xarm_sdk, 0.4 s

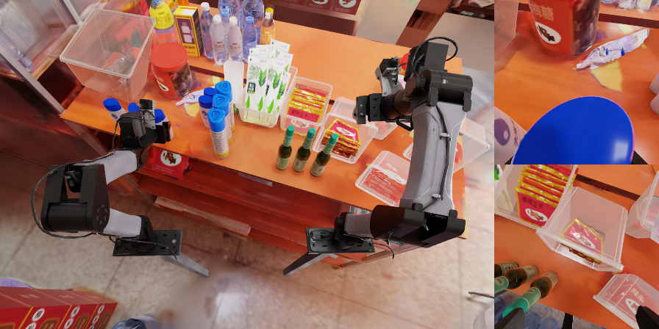R 274 -350 306, 49 1 -87, 3 -100 0, 92. L 395 298 105, 86 -10 -51, -10 -99 2, 68. Camera -158 -9 859, 45 -1 -89, -1 -100 0
right.set_servo_cartesian([273.8, -350.4, 306.1, 179.8, -29.1, 1.6])
right.set_gripper_position(850)
left.set_servo_cartesian([394.5, 298.2, 104.9, 178.2, -59.4, -4.3])
left.set_gripper_position(629)

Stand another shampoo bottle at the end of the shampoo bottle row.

right.set_servo_cartesian([273.6, -350.3, 306.2, 179.8, -29.0, 1.6])
left.set_servo_cartesian([318.2, 306.9, 151.5, 179.0, -59.4, -3.9])
left.set_gripper_position(848)
